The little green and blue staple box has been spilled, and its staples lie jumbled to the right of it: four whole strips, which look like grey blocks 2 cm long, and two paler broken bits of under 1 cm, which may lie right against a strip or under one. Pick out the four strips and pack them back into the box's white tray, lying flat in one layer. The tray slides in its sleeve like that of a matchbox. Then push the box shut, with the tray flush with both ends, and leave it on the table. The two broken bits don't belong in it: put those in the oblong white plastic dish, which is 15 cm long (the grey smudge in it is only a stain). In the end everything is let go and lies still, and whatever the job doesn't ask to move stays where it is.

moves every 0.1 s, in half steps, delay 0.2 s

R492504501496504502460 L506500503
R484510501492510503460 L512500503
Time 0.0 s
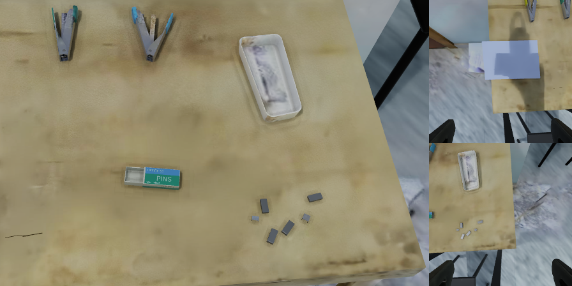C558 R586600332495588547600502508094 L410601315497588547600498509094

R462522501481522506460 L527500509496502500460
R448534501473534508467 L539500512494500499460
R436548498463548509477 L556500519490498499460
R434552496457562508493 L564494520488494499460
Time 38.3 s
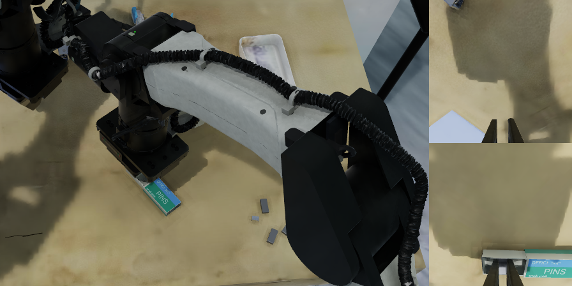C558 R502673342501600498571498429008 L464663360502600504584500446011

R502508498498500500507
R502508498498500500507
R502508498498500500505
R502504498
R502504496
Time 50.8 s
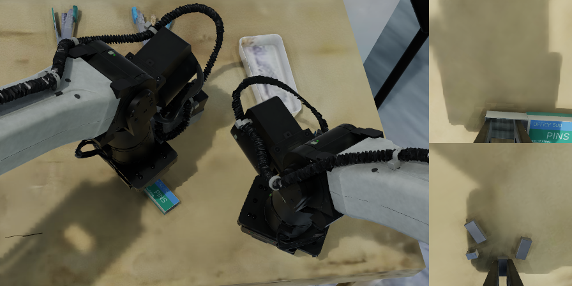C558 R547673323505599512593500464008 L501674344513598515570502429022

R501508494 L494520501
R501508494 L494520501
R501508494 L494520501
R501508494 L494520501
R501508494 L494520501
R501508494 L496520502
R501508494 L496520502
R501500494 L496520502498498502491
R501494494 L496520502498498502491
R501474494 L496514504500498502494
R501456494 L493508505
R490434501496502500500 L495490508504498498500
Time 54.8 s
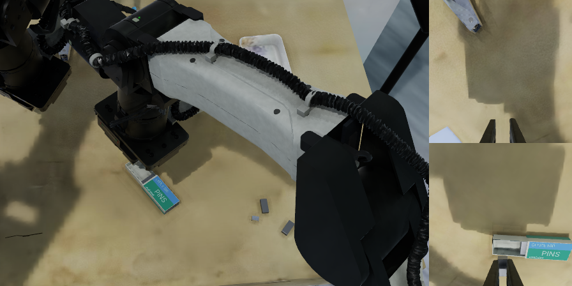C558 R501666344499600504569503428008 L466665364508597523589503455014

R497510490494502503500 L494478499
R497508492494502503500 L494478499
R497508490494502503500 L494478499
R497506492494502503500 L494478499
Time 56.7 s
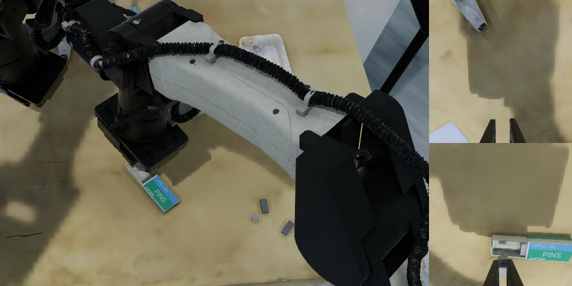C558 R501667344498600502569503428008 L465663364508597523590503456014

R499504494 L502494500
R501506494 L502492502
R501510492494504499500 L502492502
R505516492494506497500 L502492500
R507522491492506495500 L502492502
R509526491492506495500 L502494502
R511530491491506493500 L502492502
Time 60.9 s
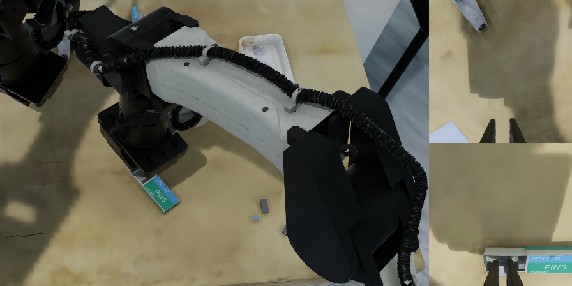C558 R501672343499600497565499424008 L465663364508597523590503456014

R526516520503506492500 L500494500
R524514518505504492500 L500494500
R519514514505502490500 L500494500
R513514509505500490500 L500494500
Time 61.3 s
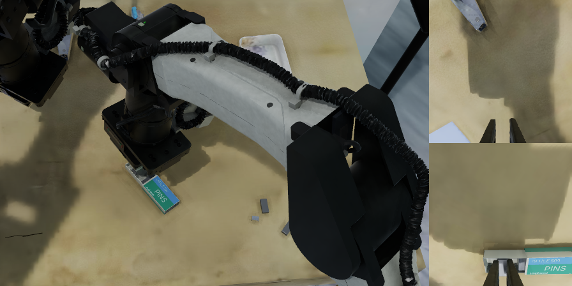C558 R502672343497600495564498423008 L465663364508597523590503456014

R510514505505498490500 L500494500
R504514500505496490500 L500494500
R504514500505496490500 L500494500
R506514503505498490500 L500496500
R510514505505498490500 L500494500
R508512505505498490500 L500496500
R508512505505498490500 L500496500
R508512505505498490500 L500496500
R508512505505498490500 L500496500
R508512505505498490500 L500496500
R508510505505498490500 L500496500
R508510505505498490500 L500496500
R508510505505498492500 L500496500
R508510505505498492500
R508510505505498490500
R508510505505498490500
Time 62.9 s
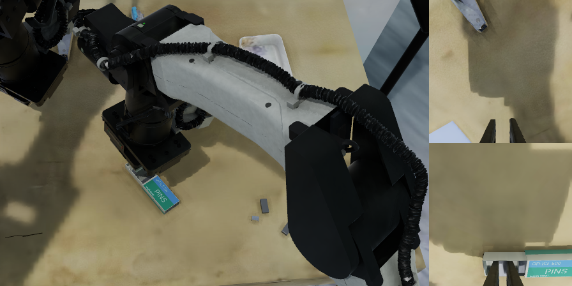C558 R502673343497600495564498423008 L465662364508597523590503456014

R508510505505498492500
R508510505505498492507
R508510505505498492507
R508510505505498492506
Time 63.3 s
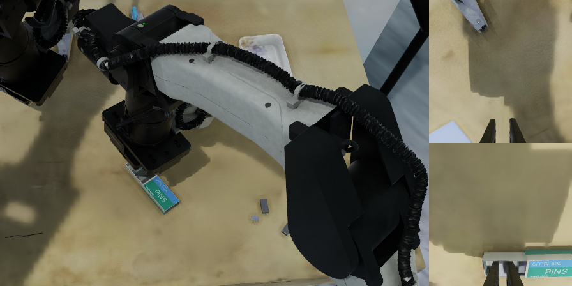C558 R502673343497600495564498423008 L465662364508597523590503456014

R508504505507498493500
R508504505505498492500
R508504503505498492500
R506488505506498497500
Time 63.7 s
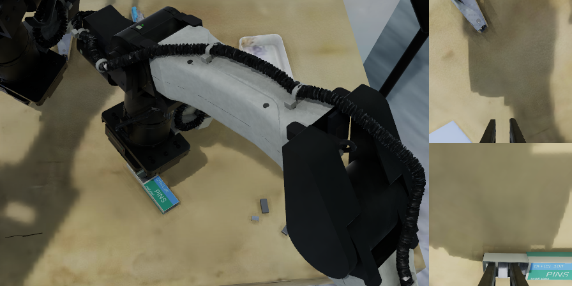C558 R502673343498600495564498423014 L465662364508597523590503456014

R503470506510500501500
R497436508516500505500
R491404509523500512500
R489388511525500514500
R483376512526500520500
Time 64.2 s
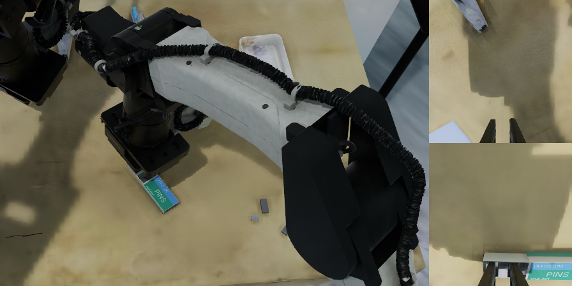C558 R502673343499600496564498423014 L465662364508597523590503456014

R479388512522498520486
R481410508519498516486
R483430507515498511500
R486436505513498511500
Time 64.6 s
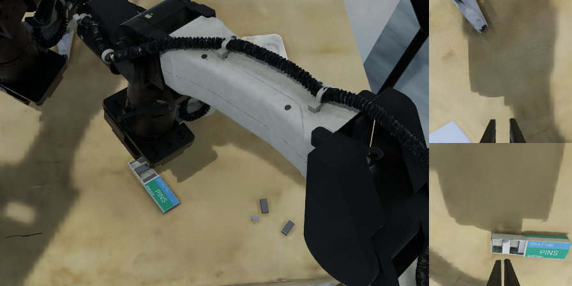C558 R502666344496600502564504423002 L465662364508597523590503456014

R486436505513498511500
R486436505513498511500
R486442505511498511500
R488450503511498509500
R488468501507498507500
R490484499504498502500
R494506497500498500500
R497526494496498496500
R497540492495498493500
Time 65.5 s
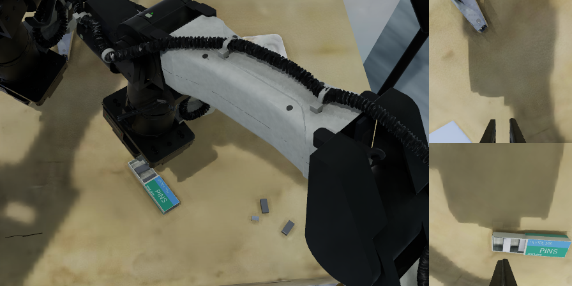C558 R502665344496600503564505423000 L465662364508597523590503456014

R497542492493498493500
R494526495
R494520495498498498500
R494518495
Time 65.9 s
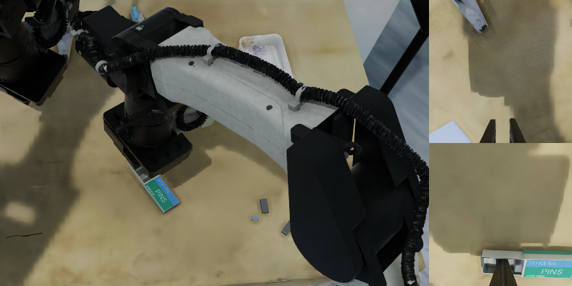C558 R503672343500600498564498423000 L465662364508597523590503456014

R494518497
R492518497
R492518495
R492518495
R494518497
R492518497
R492518495
R492508497
R490496499502498502500
R488474503505498507500
R486450505511498511500
R485432507515496513500
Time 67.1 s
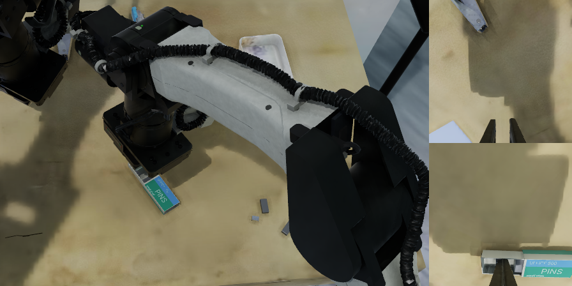C558 R503672343500600498564498423000 L465662364508597523590503456014

R485414509519494516500
R505410507523480514500 L513500493498504502500
R524406504527468512500 L523500488500508502500
R554408501531446509520 L552500477500520502487
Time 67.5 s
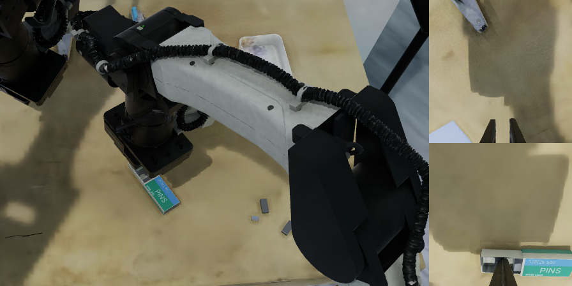C558 R504671343500600498564499424000 L465662364508597523590503456014

R570412502537430507520 L580500463502530502487
R592420506542414506514 L609502446502542502500
R601422513544406504500 L622504437502548502500
R597430517544400504500 L622504441506548503500
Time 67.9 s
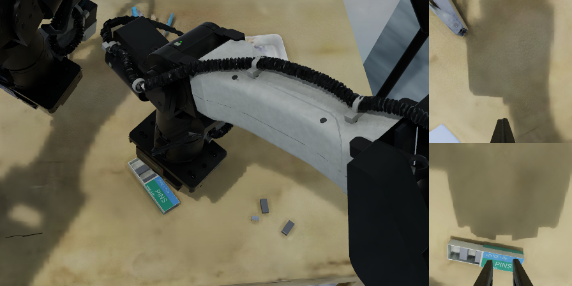C558 R512667338501600502578500437019 L470662362509597523588503452000

R591438518544398502500 L617504446506546503500
R575454519540406502500 L598510457508540501500
R562464520536414501500 L585512470508534499500
R534472525530432503500 L555518487506524499500
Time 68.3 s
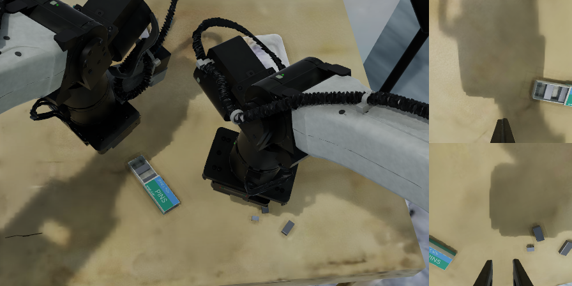C558 R536664333500599512598503479020 L491664350512597519571505430000

R514478525524448504500 L534524497506516499500
R491482527519466508500 L522530506504508498500
R484484525515478509500 L516534505504506500500
R482486524513486509500 L514532505502506500500
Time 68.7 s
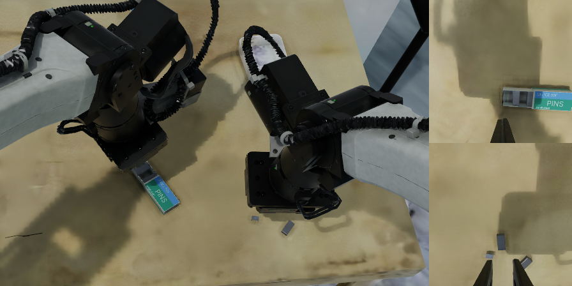C558 R545666332499599515600500505020 L498663346514597519563506423000

R484490521509490509500 L514534503
R484490519509492509500 L514532503
R486488517509494509500 L514532501
R484482519509494509500 L512532501
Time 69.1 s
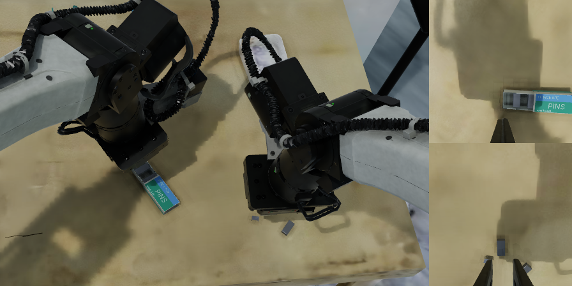C558 R545668332499599516599499512020 L499664347515597520563506423000

R484480519511494511500 L512532501
R484478519511494511500 L512532501
R484476521511494511500 L512532501
R484474521511494511500 L512532501
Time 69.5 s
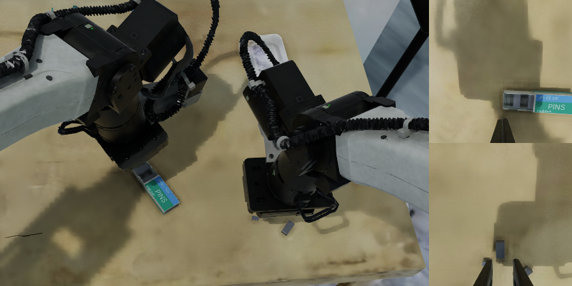C558 R545669332500599515599499513020 L499664347515597520563506423000

R484474519511494511500 L512532501
R484474519511496511500 L512532501
R484474519511496511500 L510532499
R484476519511496511500 L508528499
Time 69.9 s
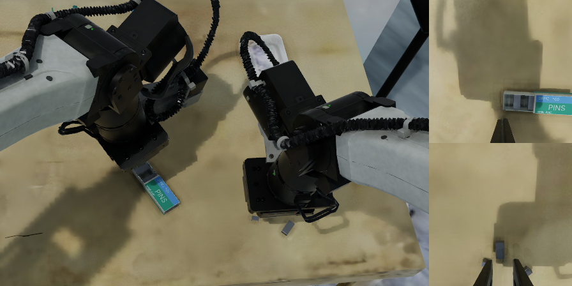C558 R545669332500599515599498513020 L499664347515597521563507422000

R484474519511496511500 L504518498
R484474519511496511500 L502508502
R484474519511496511500 L502506502
R484474519511496511500 L502506500
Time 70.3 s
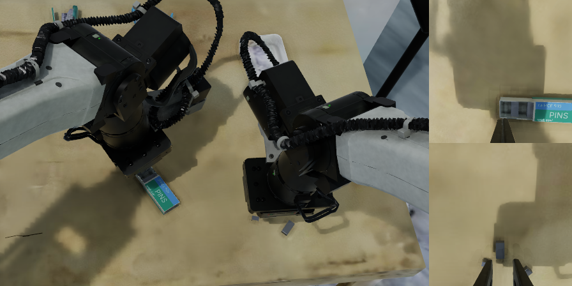C558 R545669332500599515599498513020 L500667347515597520561507421000

R484474519511496511500 L500506500
R484476519511496511500 L500506500
R485476515509496509500 L500506500
R487478513507496507500 L500506500
R489478509507498507500 L500506500
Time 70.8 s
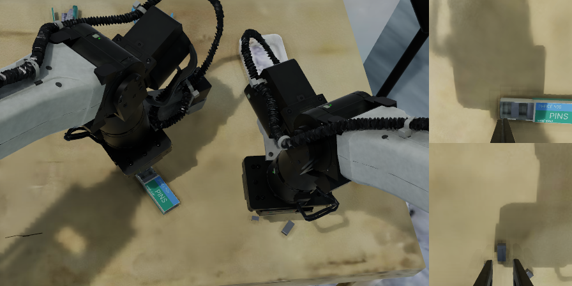C558 R545669333498599516599500514020 L500667347515597520561507421000

R489478509507498507500 L500506500
R491478509507498507500 L500506500
R491478509507498507500 L500506500
R491478509507498507500 L500504500
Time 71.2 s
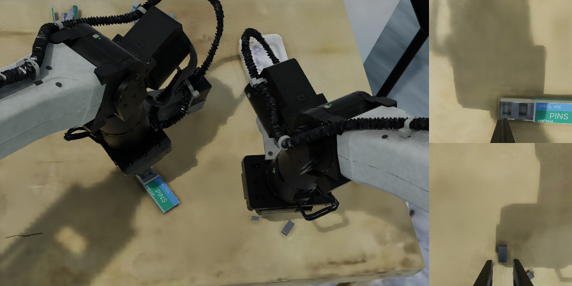C558 R544669333497599516599500514020 L500667347515597520561507421000

R491478509507498507500
R491478509508498505500
R493482507506500505500
R493486505
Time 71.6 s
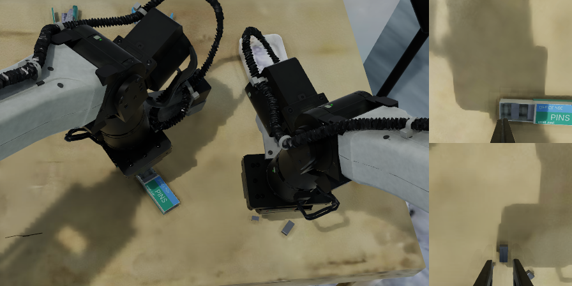C558 R544669334497598517599501515020 L500668347515597520561507421000

R493486505
R495490506 L502500500
R495492506502498502500 L504500500502498498500
R497500506 L506504501
R498508504498496500500 L508508501
R500518502496496498500 L506512499498496500500
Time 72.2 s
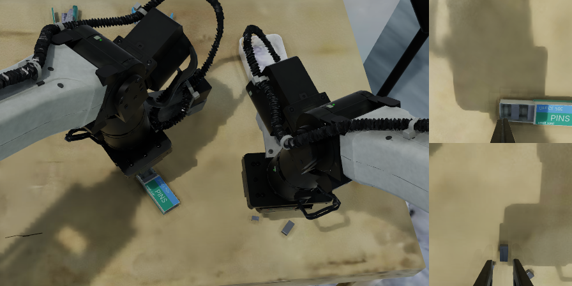C558 R544668334496598518599501515020 L501668347515597520561507421000

R500528498492496495500 L504518498
R501536494488498495500 L500526498496496502500
R503538492488498495500 L500526498494496501500
R501530494490500495500 L498526496494496503500
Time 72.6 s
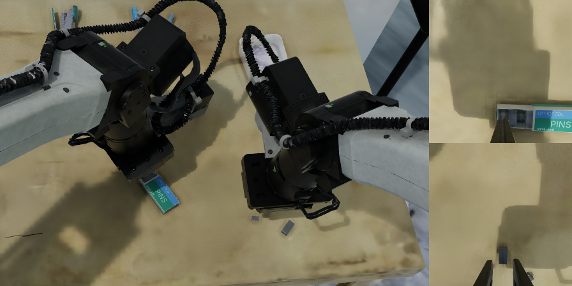C558 R544670334497599516599500517020 L501670347515597520561507421000

R500524496492500497500 L496526496494496503500
R500518498494500497500 L498518498496496502500
R498514500 L498520496496496502500
R498510500 L498520496496496502500
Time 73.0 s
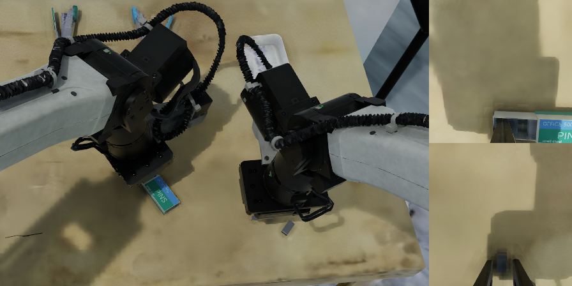C558 R545673333499599513599499517020 L501674346514597518560506421000

R498510500 L498520496496496502500
R498510500 L498520496496496502500
R498510500 L498520496496496502500
R498510500 L498520496496496502500
R498510500 L496520498496496504500
R498510500 L496520496496496504500
R498508500 L498520496496496502500
R498508500 L498520496496496502500
R500508500 L498520496496496502500
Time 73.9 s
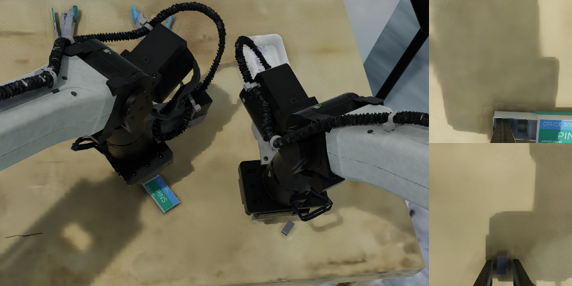C558 R545673333499599512599499517020 L501674346514598518560506421000

R500508498498500500486 L498520496496496502520
R500508498498500500486 L498520496496496502520
R502510498496500498495 L496520496496496504515
R502508496 L492522499496494504505
R502508496 L490522501496494504500
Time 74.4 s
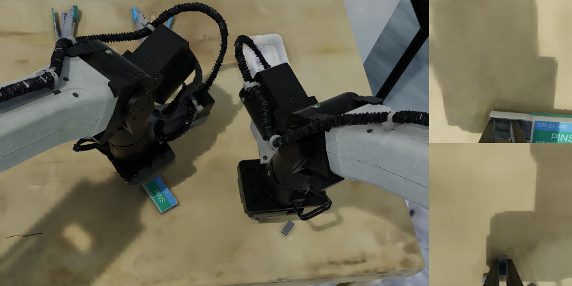C558 R544674333498599512599499517008 L502674346515597517560505420016

R502508496 L490522501496494504500
R502508496 L490522501496494504500
R502508496 L490522501496494504500
R502508496 L490522501496494504500
R502508496 L490522501496494504500
R502508496 L490522501496494504500
R502508496 L490522501496494504500
R502508496 L490522501496494504500
R502508496 L490522501496494504500
R502508496 L490522501496494504500
R502508496 L490522501496494504492
R502510496 L490522501496494504492
R502508496 L490522501496494504494
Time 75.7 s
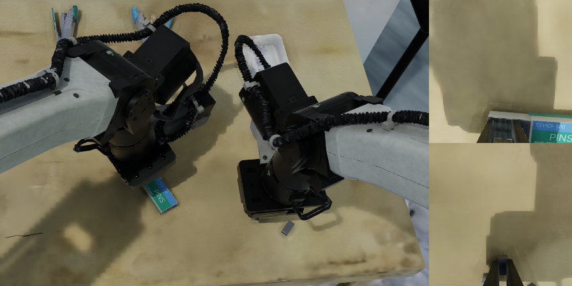C558 R544674333498599512599499517008 L502674346515597517560505420018

R502508496 L490522503498494504500
R502508496 L488522503498494504500
R502508496 L488522503498494504500
R502508496 L489516505498494504500
R502508496 L489510505500494502500
R502502496 L491492507502494500500
R502494496 L493472509504494498500
R502476496 L491448511508494497500
R502458498 L491422515511492495500
R492436499498506500500 L472400526513488493500
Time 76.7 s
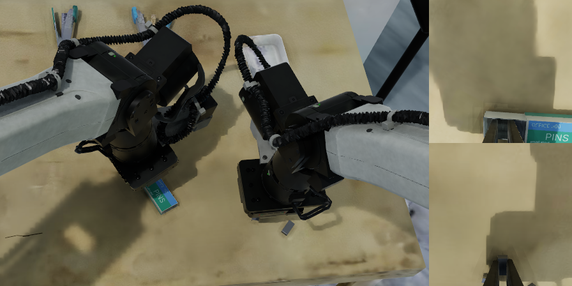C558 R544674333498599512599499517008 L503674345515598516560504420010

R482422498498514500500 L453380536515482491500
R458416498496532502500 L423374553515474491500
R440418499494550503500 L400380561515470491500
R414438496488570503500 L384402566511466493500
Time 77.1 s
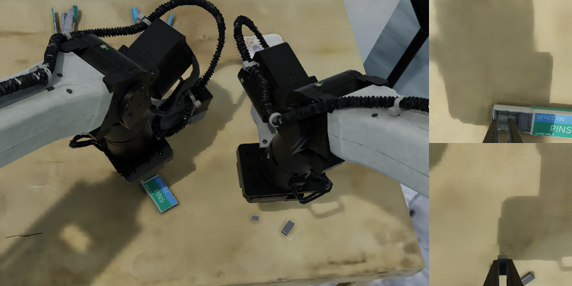C558 R542666336498599512599500514008 L500670347515597519562505422010

R404466491482586502500 L376422561508464497500
R399490489478600502500 L382438556506466499500
R395496488478608502500 L389444552504468498500
R398496491480608502500 L410450544504474498500
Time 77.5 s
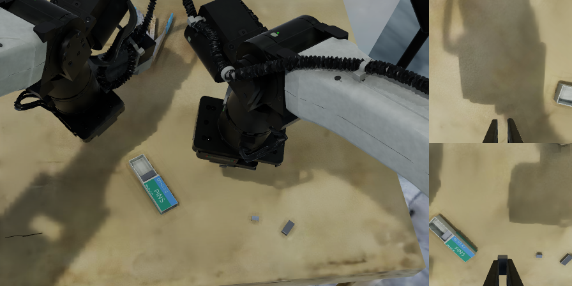C558 R525657341496599512599506485008 L482665358513596523574506433010

R404498491480606502500 L422460537502476498500
R427504487480594500500 L450476522500484500500
R443510485482582498500 L469486509498488500500
R474516480482560496500 L482494502496492502500
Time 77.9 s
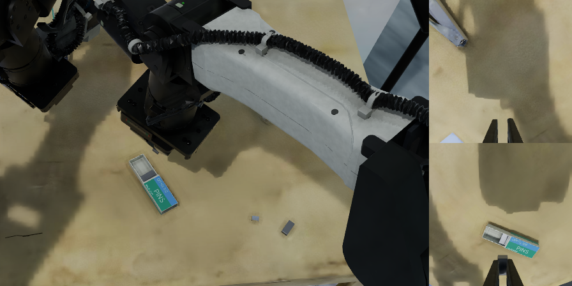C558 R505657345495600508581508442008 L468662365510596526582507443010

R494520479486542495500 L486494499494494501500
R510522479489526493500 L488490499496494502500
R512524483491514493500 L488484501498494500500
R515532487493508493500 L488478501500494500500
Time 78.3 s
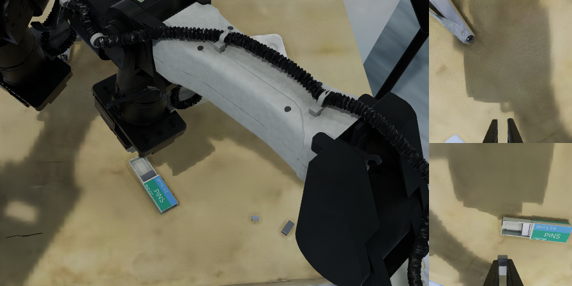C558 R499660345495600504562507422008 L467665365509597524583507444010

R515542487493506493500 L488478501500494500500
R513542489493506493500 L488478501498494500500
R511536493494504495500 L488478499498494500500
R511530495496504496500 L488478501498494500500
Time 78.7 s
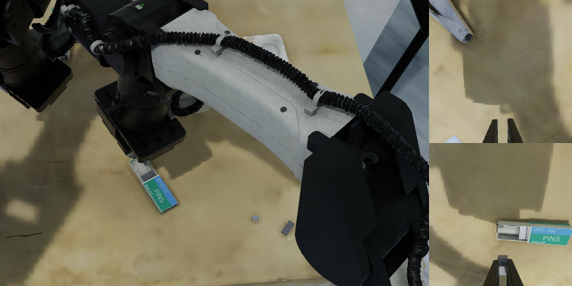C558 R499663344496600503560505420008 L467665365509597524583506444010

R513526493496504496500 L488476501500494500500
R513520493496504496500 L488476501500494500500
R511514493496504496500 L488476501500494500500
R511510493496504496500 L488476501500494500500
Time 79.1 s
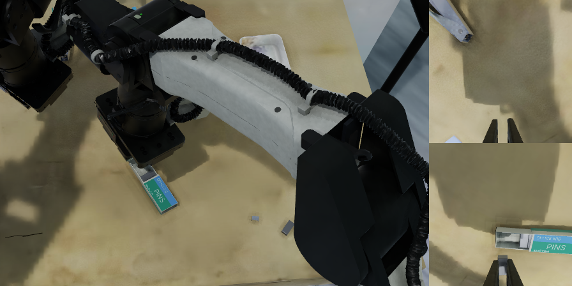C558 R500666344496600502560504420008 L467665365509597524583506444010

R513510493497504494500 L488476501498494500500
R513510491495504493500 L488476503500494500500
R513510491495504493500 L490478503500494500500
R513510491495504493500 L488482501500494500500
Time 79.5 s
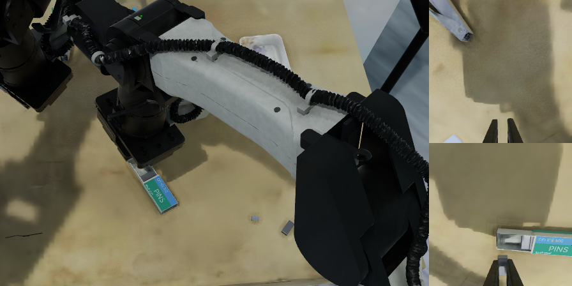C558 R499667345495600503560505420008 L467665365509597524582506444010

R513510491495504493500 L488484501500494500500
R513508491495504493500 L488482501500494500500
R513506491496504496500 L488482501500494500500
R511504493496504496500 L488484501500494500500
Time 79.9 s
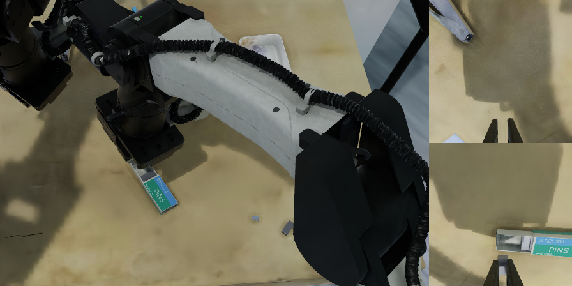C558 R499667345496600502559504420008 L467664365509597524583506444010

R511502493496502496500 L488482503500494500500
R511502493 L488482501500494500500
R511502493 L490482501500494500500
R511502493 L490484501500494500500
R511502491 L490482503500494500500
R509502491 L490482503500494498500
R509502491 L490482501500494498500
R509502491 L490482503500494498500
R509502491 L488482503500494500500
R509502491 L488482501
R509502493 L490482503
R507502493 L490482503
R507502495 L490482503
